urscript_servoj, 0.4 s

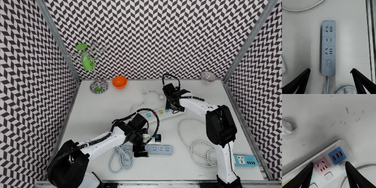R joints 27 126 99 -47 21 38, 460 -138 50, 38 -21 -90, -26 -96 11, 68. L joints -41 85 51 -37 21 47, 194 55 78, -2 -48 -88, -100 3 1, 93. Camera -86 80 883, 62 1 -79, 0 -100 -1
servoj([0.4657, 2.1945, 1.7315, -0.8124, 0.3693, 0.6559]) # right
rq_move(71) # right
servoj([-0.7180, 1.4751, 0.8959, -0.6481, 0.3745, 0.8125]) # left
rq_move(3) # left

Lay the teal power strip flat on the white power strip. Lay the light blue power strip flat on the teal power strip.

servoj([0.4780, 1.9572, 1.4770, -0.7806, 0.5130, 0.9539]) # right
rq_move(52) # right
rq_move(0) # left
